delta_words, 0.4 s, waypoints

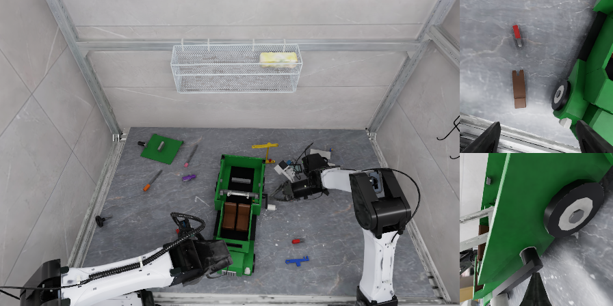R 147 849 487, -88 48 -2, 44 82 38, 0. L -104 793 249, -10 91 41, 95 -3 30, 81. Camera 899, 0 78 63, 100 0 0

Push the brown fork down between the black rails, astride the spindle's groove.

R down 1 near 1 tipaway 0 L left 18 down 20 near 16 tipaway 1 ccw 2 tipleft 2 open 1
